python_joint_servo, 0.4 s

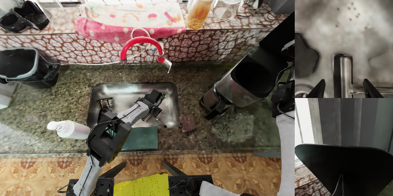R joints -29 94 89 15 3 -1, 455 -501 474, 83 -53 17, -53 -85 -1, 0. L joints -36 142 95 -23 4 9, 413 -86 -75, 23 -26 -94, -72 -69 1, 63. Camera 172 -26 679, 39 -2 -92, -3 -100 1
right.servo_j([-0.511, 1.640, 1.552, 0.255, 0.053, -0.009])
right.gripper.move(0.000)
left.servo_j([-0.630, 2.482, 1.662, -0.405, 0.074, 0.152])
left.gripper.move(0.063)

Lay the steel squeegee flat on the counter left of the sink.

left.servo_j([-0.635, 2.533, 1.627, -0.323, 0.045, 0.137])
left.gripper.move(0.064)
